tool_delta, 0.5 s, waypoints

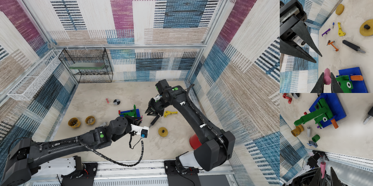R 40 574 305, -60 80 -2, 73 54 -41, 15. L -4 583 267, 67 41 62, -2 84 -54, 11. Camera 794, -1 78 62, 100 1 0

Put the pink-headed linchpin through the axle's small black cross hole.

R514493482502526452501 L479506494477497496489
